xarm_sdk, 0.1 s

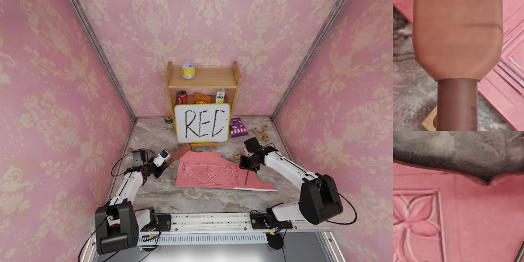R 268 -210 84, 18 12 -97, -15 -98 -15, 44. L 281 251 103, 50 -53 -68, -75 -66 -4, 24. Camera -92 69 894, 62 0 -79, -1 -100 -1
right.set_servo_cartesian([268.4, -210.2, 83.7, -171.1, -9.3, -10.0])
right.set_gripper_position(406)
left.set_servo_cartesian([280.6, 250.6, 102.5, -176.8, -46.8, -50.8])
left.set_gripper_position(219)

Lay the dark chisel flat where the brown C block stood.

right.set_servo_cartesian([231.3, -240.7, 90.2, -181.2, 1.6, -24.5])
right.set_gripper_position(403)
left.set_servo_cartesian([274.6, 249.5, 99.4, -178.9, -46.2, -49.2])
left.set_gripper_position(0)
